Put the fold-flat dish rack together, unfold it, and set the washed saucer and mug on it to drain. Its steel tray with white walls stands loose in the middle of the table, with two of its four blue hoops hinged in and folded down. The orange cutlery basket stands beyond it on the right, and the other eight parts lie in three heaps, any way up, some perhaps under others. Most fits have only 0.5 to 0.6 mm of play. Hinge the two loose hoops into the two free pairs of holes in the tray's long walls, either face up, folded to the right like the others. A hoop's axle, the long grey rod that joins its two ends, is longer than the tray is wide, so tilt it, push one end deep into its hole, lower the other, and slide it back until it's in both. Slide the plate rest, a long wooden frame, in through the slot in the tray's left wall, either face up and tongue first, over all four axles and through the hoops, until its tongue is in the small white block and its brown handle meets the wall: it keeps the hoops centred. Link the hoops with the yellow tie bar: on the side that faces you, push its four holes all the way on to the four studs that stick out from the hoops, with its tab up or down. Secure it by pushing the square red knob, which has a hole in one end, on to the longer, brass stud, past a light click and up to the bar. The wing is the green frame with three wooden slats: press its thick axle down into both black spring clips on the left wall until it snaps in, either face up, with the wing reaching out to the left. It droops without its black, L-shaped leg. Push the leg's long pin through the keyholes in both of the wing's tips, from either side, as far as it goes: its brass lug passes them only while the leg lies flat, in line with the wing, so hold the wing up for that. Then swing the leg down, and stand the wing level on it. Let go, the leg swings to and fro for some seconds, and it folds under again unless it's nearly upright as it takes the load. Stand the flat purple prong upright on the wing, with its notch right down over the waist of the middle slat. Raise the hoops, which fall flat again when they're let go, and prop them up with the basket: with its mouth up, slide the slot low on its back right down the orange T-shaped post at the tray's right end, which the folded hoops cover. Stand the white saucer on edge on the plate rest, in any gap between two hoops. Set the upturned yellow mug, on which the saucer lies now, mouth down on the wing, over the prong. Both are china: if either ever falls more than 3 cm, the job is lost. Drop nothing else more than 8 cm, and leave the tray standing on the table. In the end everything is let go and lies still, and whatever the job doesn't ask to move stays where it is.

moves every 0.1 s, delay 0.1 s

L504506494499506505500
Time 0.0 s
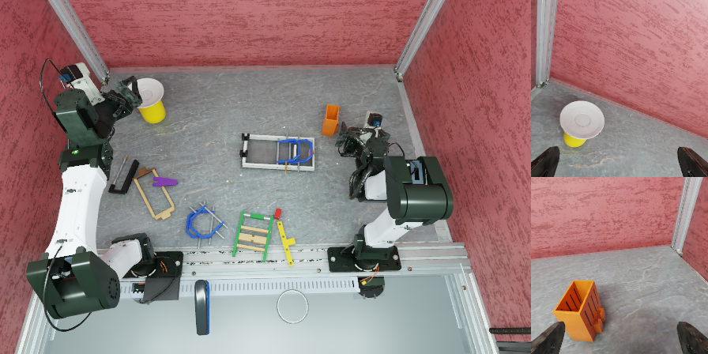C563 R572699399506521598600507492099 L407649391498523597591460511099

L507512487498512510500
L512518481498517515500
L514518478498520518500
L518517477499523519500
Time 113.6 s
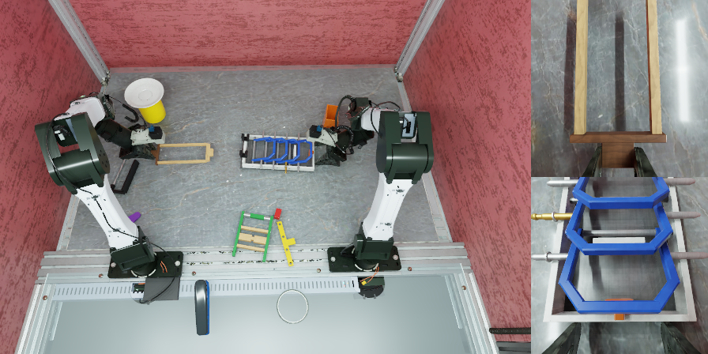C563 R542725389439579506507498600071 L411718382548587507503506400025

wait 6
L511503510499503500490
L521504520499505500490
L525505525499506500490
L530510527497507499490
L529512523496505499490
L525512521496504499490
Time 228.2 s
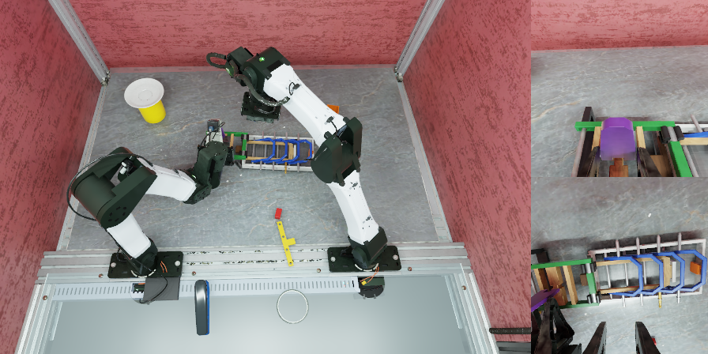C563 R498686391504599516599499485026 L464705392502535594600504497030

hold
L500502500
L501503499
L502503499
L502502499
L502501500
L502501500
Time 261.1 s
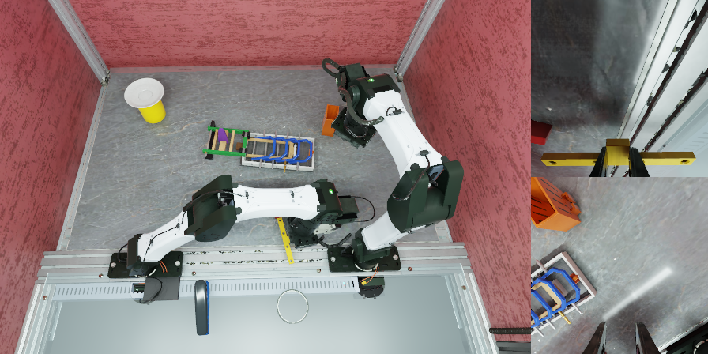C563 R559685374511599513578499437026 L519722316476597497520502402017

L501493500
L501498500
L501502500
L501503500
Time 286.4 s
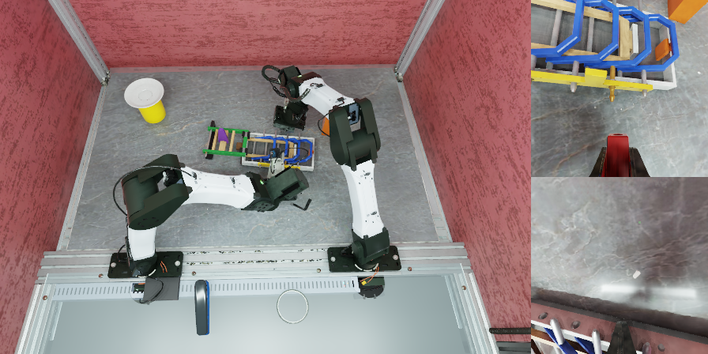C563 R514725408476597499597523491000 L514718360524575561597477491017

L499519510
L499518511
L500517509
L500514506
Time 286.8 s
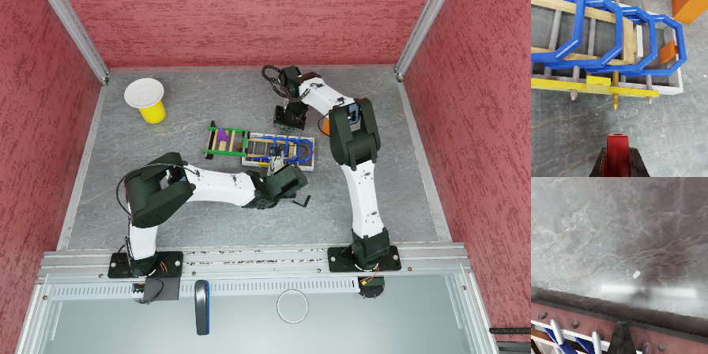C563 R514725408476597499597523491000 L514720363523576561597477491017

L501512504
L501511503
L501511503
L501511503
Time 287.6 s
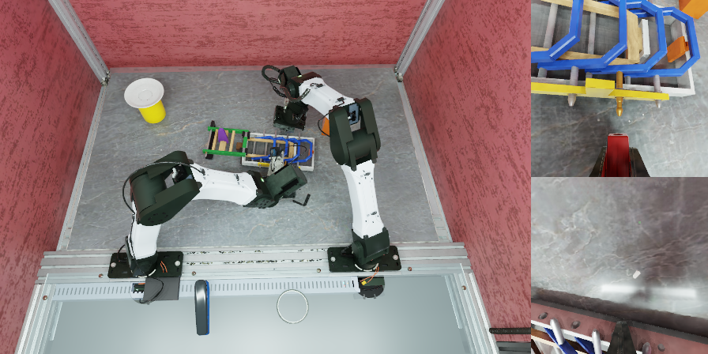C563 R514725408476597499597523491000 L514723364523576561597478490017

hold
hold
L499501499
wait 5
L499501500
L499502501
L499501501
L499501502
L500501503
L500501503
L500500504
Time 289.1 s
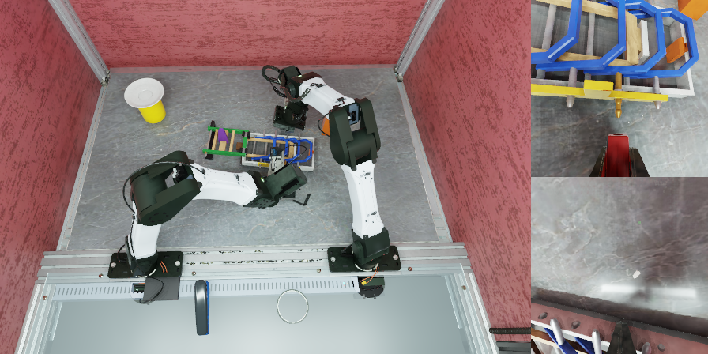C563 R514725408476597499597523491000 L514723364523576561597478491017

L501499504
L502498504
L502498504
L503497504
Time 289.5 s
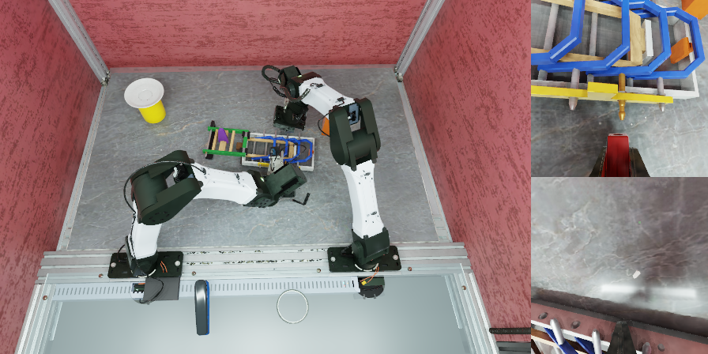C563 R514725408476597499597523491000 L514724364522576561597479491017

L503497505
L503496505
L503496505
L504496505
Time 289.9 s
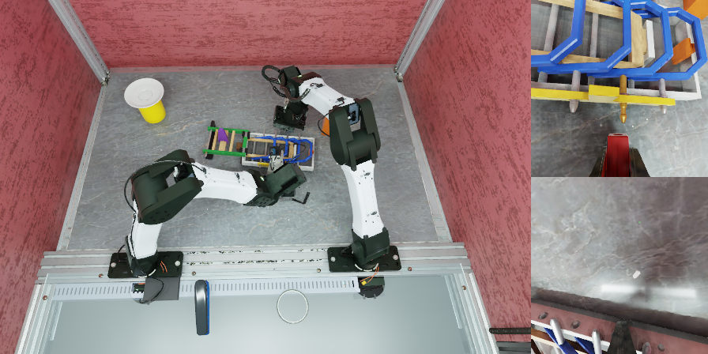C563 R514725408476597499597523491000 L513724365522576561597479491017

L504496505
L503497504
L503497503
L503497503
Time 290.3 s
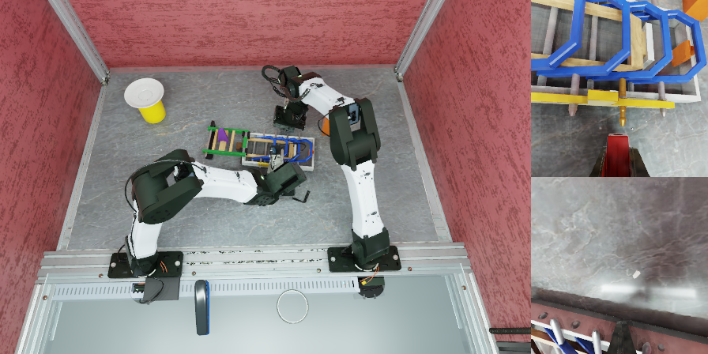C563 R514725408476597499597523491000 L514724366522576561597479491017

L503497503
L502497503
L501498502
hold
hold
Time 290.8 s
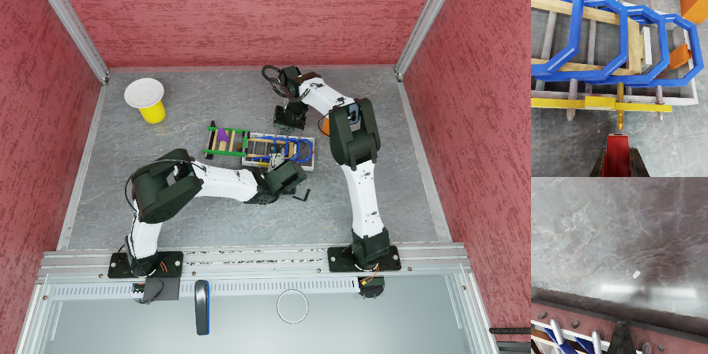C563 R514725408476597499597523491000 L514723366523576561597479490017

hold
hold
L501499501
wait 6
L500501501
L500501502
L500501502
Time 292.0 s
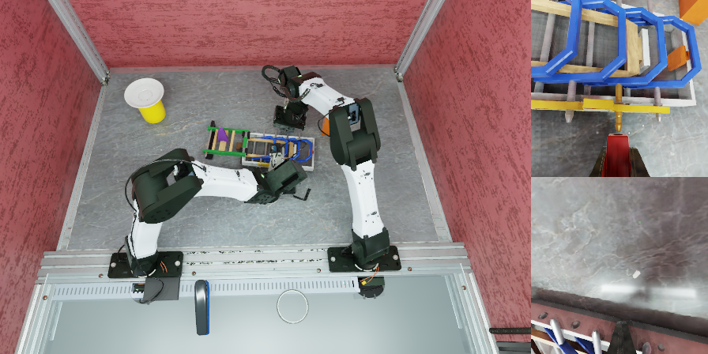C563 R514725408476597499597523491000 L514723367523576561597479490017

L501500502
L502499502
L502498503
L501499503
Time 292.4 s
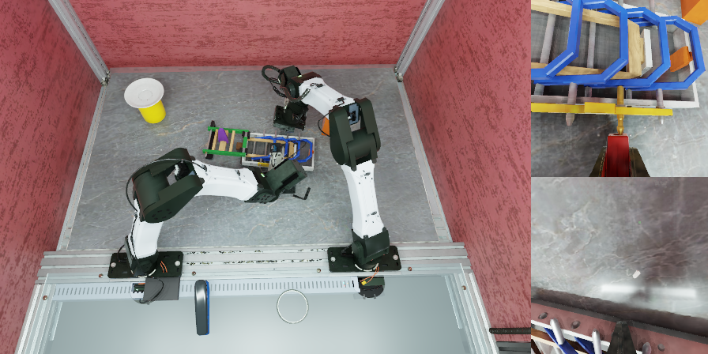C563 R514725408476597499597523491000 L514723367523576561597479491017

L501499503
L501499502
L501499502
hold
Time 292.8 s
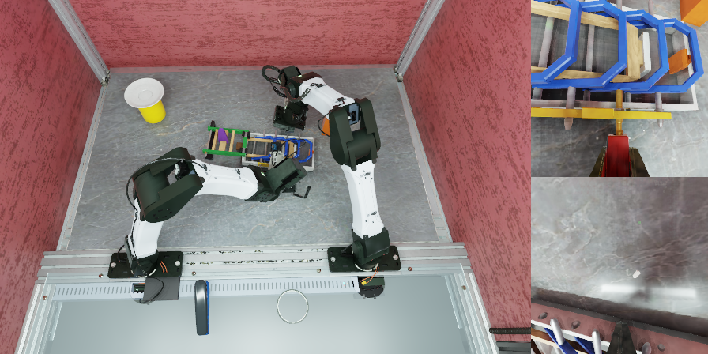C563 R514725408476597499597523491000 L514723368523576561597478490017

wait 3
L500500501
L500500502
L501500502
L500501503
L500501503
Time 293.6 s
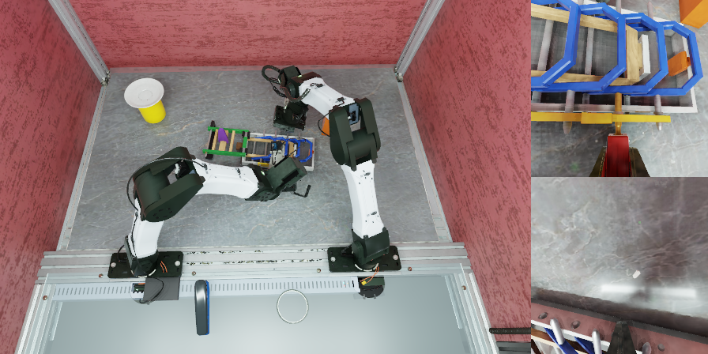C563 R514725408476597499597523491000 L515723369523576561597478490017

L500501503
L501501503
L501501504
L501501505
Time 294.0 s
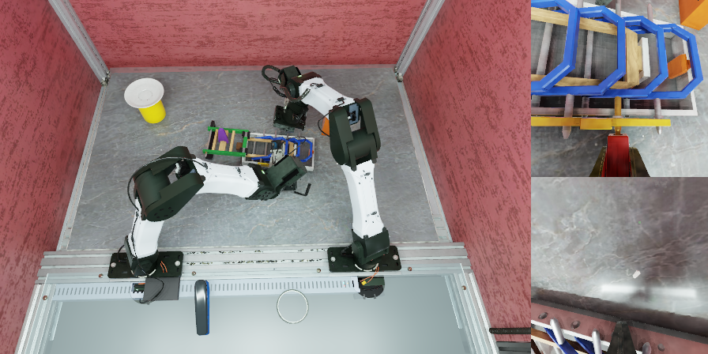C563 R514725408476597499597523491000 L515723370523576561597478490017

L500501506
L501501506
L501501505
L500501503
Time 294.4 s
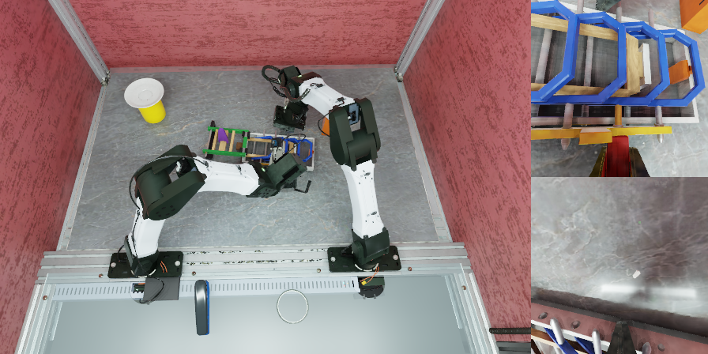C563 R514725408476597499597523491000 L515723371523576561597479491017

L500500503
L500501503
L500501503
L500501503
L500501503
L500501503
L500500503
L500500503
L500500503
L500501503
L500501503
L501500503
L500500503500499498522
L500501503500499498522
L500501503500499499518
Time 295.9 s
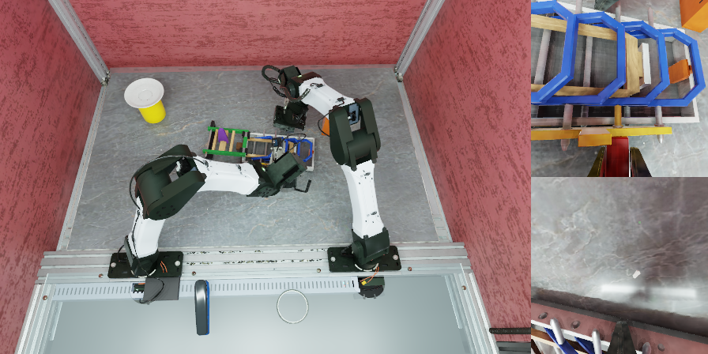C563 R514725408476597499597523491000 L515723373523576561597478491037

L501500498
L501499497
L501498497
L501498497
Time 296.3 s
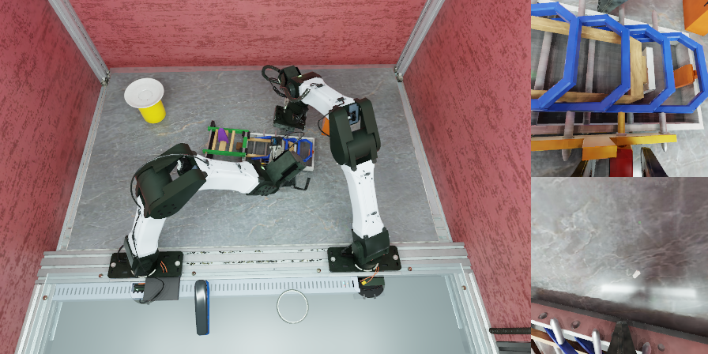C563 R514725408476597499597523491000 L515724373523576560597478491037

L500498498
L500498499
L499498500
L499498500
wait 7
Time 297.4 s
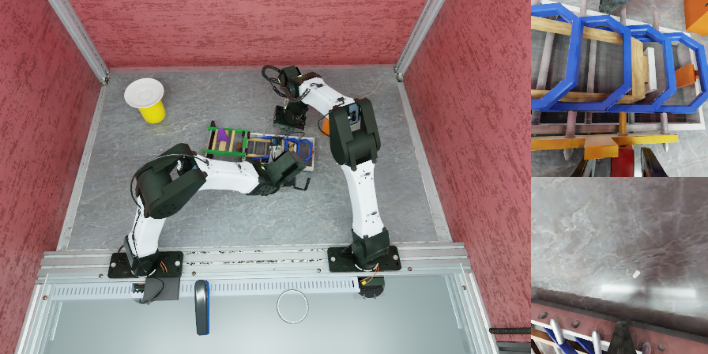C563 R514725408476597499597523491000 L514724373522576561597479491037

hold
R502488501499501499500 L497490489499500502500
R505476502497501499500 L492482478498500505500
R504461505499501499500 L495465484498500505500
R502454511 L499449497499499504500
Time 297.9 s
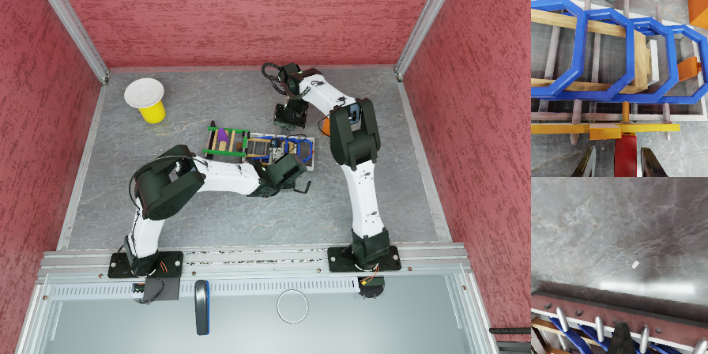C563 R514718408477597496597522490000 L513721368519578559598483491037

R515464511502501498500 L498450514499497507500
R529475509502502495500 L491460520497497511500
R536490506500502494500 L483478519495497515500
R543491508502502492514 L476496520494497519500
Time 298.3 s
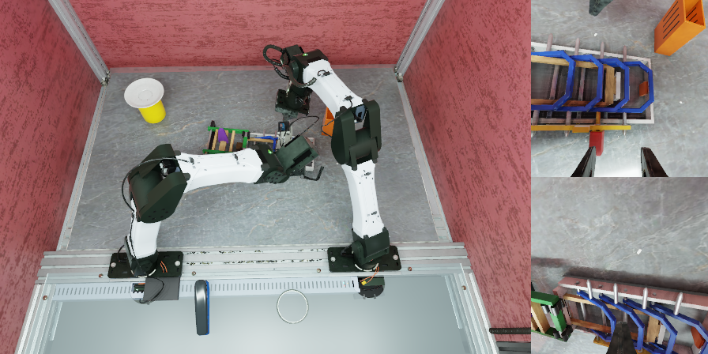C563 R518708408479598495597520488000 L518700374518576562598481494037

R545487513505501492507 L475511518492498523500
R543484515507500492500 L476517516491499524500
R545480517509500492514 L478519518491499523492
R546478517510500492519 L479518520492499522492
